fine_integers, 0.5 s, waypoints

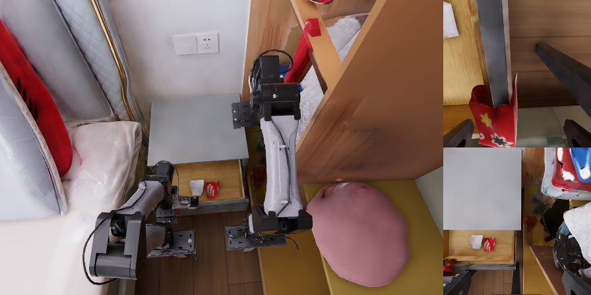R 280 -164 334, 45 1 -89, 1 -100 -1, 92. L 123 147 -14, -6 1 -100, -100 1 6, 91. Camera -111 -44 903, 47 -2 -88, -8 -100 -2
28023,-16379,33411,-30475,-140,-7292,9200,12348,14727,-1436,21857,-22072,-755,9087

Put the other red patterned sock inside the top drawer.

28008,-16371,33404,-30476,-144,-7278,9200,13761,14486,-2328,22080,-22340,-175,3121
